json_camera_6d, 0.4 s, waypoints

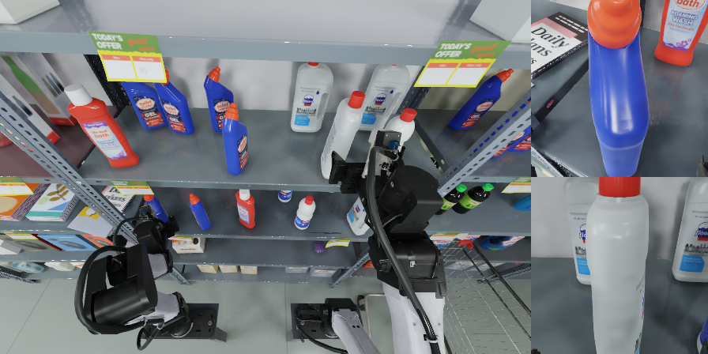R 206 -49 497, -3 -71 70, 100 0 3, 92. L -411 165 818, -41 -39 82, 90 -33 29, 91. Camera 898, 2 -63 -78
{"right": {"position": [0.206, -0.049, 0.497], "rotation": [0.024, -0.702, -0.712, 0.999, -0.002, 0.035], "gripper": 0.092}, "left": {"position": [-0.411, 0.165, 0.818], "rotation": [-0.153, -0.858, -0.489, 0.898, -0.328, 0.293], "gripper": 0.091}}

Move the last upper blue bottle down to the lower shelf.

{"right": {"position": [0.206, -0.049, 0.497], "rotation": [0.024, -0.702, -0.712, 0.999, -0.002, 0.036], "gripper": 0.092}, "left": {"position": [-0.406, 0.179, 0.819], "rotation": [-0.166, -0.876, -0.453, 0.898, -0.324, 0.297], "gripper": 0.092}}
